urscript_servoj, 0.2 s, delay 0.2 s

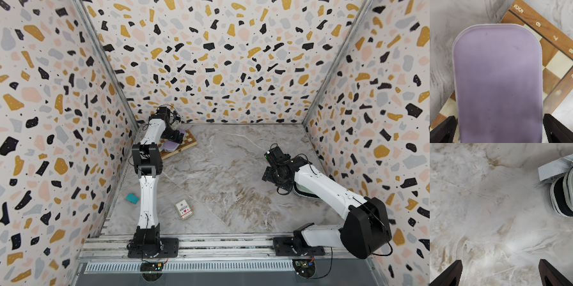R joints 24 76 54 -56 14 51, 249 -238 121, 29 -15 -95, -46 -89 -1, 82. L joints 0 147 137 -63 7 22, 563 288 61, 30 -13 -94, -37 -93 1, 94. Camera -145 62 870, 64 -2 -77, -1 -100 1
servoj([0.4192, 1.3231, 0.9469, -0.9854, 0.2510, 0.8843]) # right
rq_move(34) # right
servoj([-0.0061, 2.5622, 2.3860, -1.0940, 0.1157, 0.3802]) # left
rq_move(1) # left

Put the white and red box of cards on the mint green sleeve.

servoj([0.6682, 1.3880, 0.9643, -0.9773, 0.2805, 1.0017]) # right
rq_move(36) # right
servoj([-0.0032, 2.5701, 2.4633, -1.1667, 0.1213, 0.3816]) # left
rq_move(0) # left
